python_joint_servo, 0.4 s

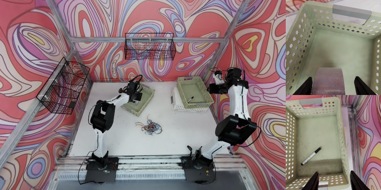R joints -23 99 103 -60 -13 -19, 412 -442 259, 59 0 -81, -1 -100 -1, 49. L joints -23 118 87 -17 -2 -3, 502 94 90, 62 -22 -75, -33 -94 0, 65. Camera -130 50 879, 63 -1 -78, -1 -100 0
right.servo_j([-0.404, 1.720, 1.790, -1.053, -0.227, -0.327])
right.gripper.move(0.049)
left.servo_j([-0.402, 2.063, 1.513, -0.297, -0.039, -0.050])
left.gripper.move(0.065)

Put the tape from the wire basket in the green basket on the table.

right.gripper.move(0.050)
left.servo_j([-0.401, 2.067, 1.519, -0.307, -0.042, -0.046])
